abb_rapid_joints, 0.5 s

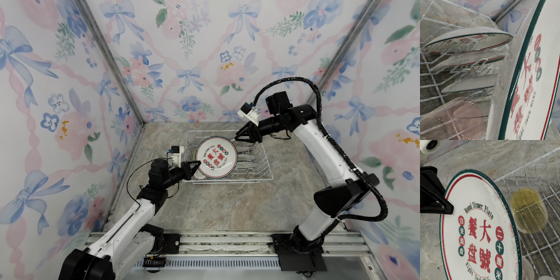R joints 20 104 116 -70 -47 -27, 344 -45 329, 8 82 -56, 89 -31 -33, 36. L joints -15 57 25 18 35 -37, 285 128 210, 62 -76 -20, -45 -55 71, 4. Camera -49 75 796, 62 0 -78, 0 -100 0
T_ROB_R: MoveAbsJ [20.4,103.9,116.2,-69.6,-47.5,-26.7], vmax, fine, tool0;
T_ROB_R: g_MoveTo 35.6;
T_ROB_L: MoveAbsJ [-15.1,56.8,24.7,18.4,34.7,-37.3], vmax, fine, tool0;
T_ROB_L: g_MoveTo 4.3;

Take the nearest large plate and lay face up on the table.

T_ROB_R: MoveAbsJ [23.9,94.9,111.9,-75.0,-20.8,-37.5], vmax, fine, tool0;
T_ROB_R: g_MoveTo 36.1;
T_ROB_L: MoveAbsJ [-6.9,52.6,20.8,28.7,25.4,-55.8], vmax, fine, tool0;
T_ROB_L: g_MoveTo 0.0;
